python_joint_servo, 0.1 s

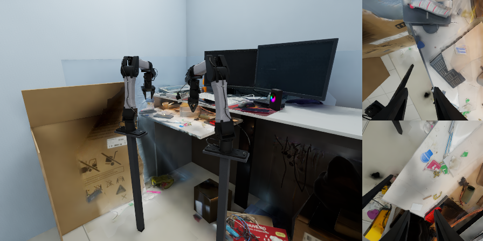R joints 49 106 93 -65 2 -61, 259 -10 139, 13 13 -98, 93 34 17, 42. L joints 14 100 91 -72 -6 -36, 338 418 166, 11 15 -98, 78 -63 0, 45. Camera -828 -527 450, 83 46 -31, 48 -88 -2
right.servo_j([0.859, 1.858, 1.624, -1.137, 0.032, -1.071])
right.gripper.move(0.042)
left.servo_j([0.250, 1.737, 1.583, -1.255, -0.098, -0.627])
left.gripper.move(0.045)

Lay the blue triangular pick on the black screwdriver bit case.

right.servo_j([0.836, 1.744, 1.493, -1.204, 0.037, -1.000])
left.servo_j([0.286, 1.833, 1.627, -1.245, -0.108, -0.742])
